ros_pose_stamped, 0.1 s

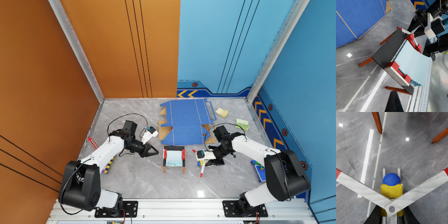R 212 -150 45, -8 48 -87, 99 16 -1, 28. L 230 117 130, -2 -82 -57, -67 -41 61, 0. Camera -135 49 875, 65 1 -76, 0 -100 -1
right_pose: {position: {x: 0.2120, y: -0.1498, z: 0.0450}, orientation: {x: -0.627, y: -0.737, z: -0.162, w: 0.195}}
right_gripper: {position: 0.0276}
left_pose: {position: {x: 0.2302, y: 0.1170, z: 0.1305}, orientation: {x: 0.825, y: -0.325, z: 0.157, w: 0.434}}
left_gripper: {position: 0.0000}

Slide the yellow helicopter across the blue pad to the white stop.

right_pose: {position: {x: 0.2133, y: -0.1476, z: 0.1000}, orientation: {x: -0.640, y: -0.726, z: -0.171, w: 0.188}}
right_gripper: {position: 0.0220}
left_pose: {position: {x: 0.2289, y: 0.1107, z: 0.1194}, orientation: {x: 0.829, y: -0.318, z: 0.153, w: 0.433}}
